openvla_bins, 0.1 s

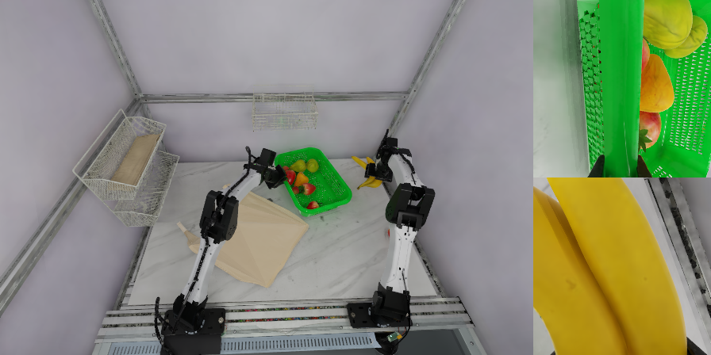R 520 3 1040, 16 37 92, 94 21 -25, 68. L 84 13 1009, 59 18 79, 69 -63 -37, 18. Camera 860, 0 -66 -75

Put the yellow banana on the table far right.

128 132 132 126 129 128 174 128 128 128 128 128 128 37
